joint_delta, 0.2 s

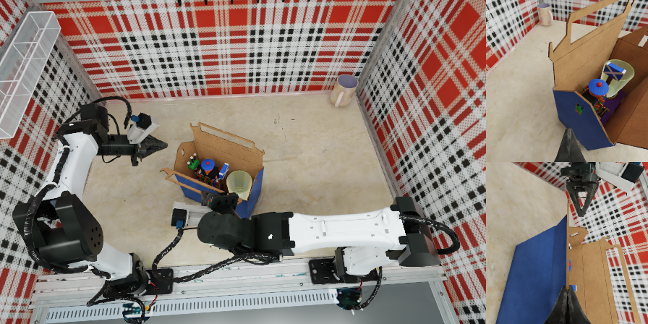R joints 85 84 68 -18 48 -31, 161 81 274, 79 48 -38, 55 -28 79, 2. L joints 9 92 78 -62 61 73, 338 211 242, 26 -84 -47, -96 -29 0, 0. Camera -111 3 874, 51 -3 -86, -6 -100 0

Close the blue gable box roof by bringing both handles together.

R429462525446380548498
